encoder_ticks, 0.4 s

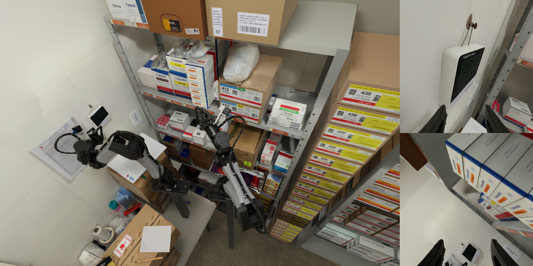R joints 30 29 31 26 -11 64, 194 -13 945, 66 60 45, 64 -13 -75, 55. L joints 95 102 60 60 86 -33, 136 556 805, 99 15 2, 14 -96 25, 48. Camera -449 -231 1632, 59 22 -78, 20 -97 -12
2390,2377,2398,2343,1922,2773,55,3126,3210,2733,2732,3026,1674,48

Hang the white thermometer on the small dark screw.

2390,2377,2398,2343,1922,2773,55,3195,3175,2695,2734,2976,1720,48
